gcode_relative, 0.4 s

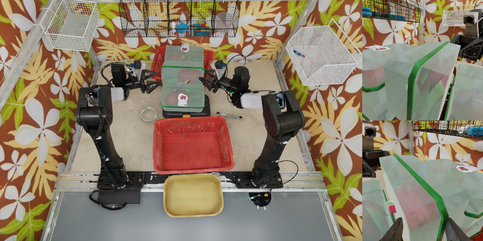R 451 -75 195, 54 84 -9, 84 -54 2, 48. L 462 156 165, 37 -92 -14, -92 -38 7, 71. Camera -185 27 887, 49 1 -87, 0 -100 -1

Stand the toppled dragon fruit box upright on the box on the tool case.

T1 G91 G1 X0.0 Y0.0 Z0.0 A0.0 B0.0 C0.0 S43.9
T2 G91 G1 X1.0 Y0.5 Z0.5 A0.0 B-0.2 C0.0 S71.6
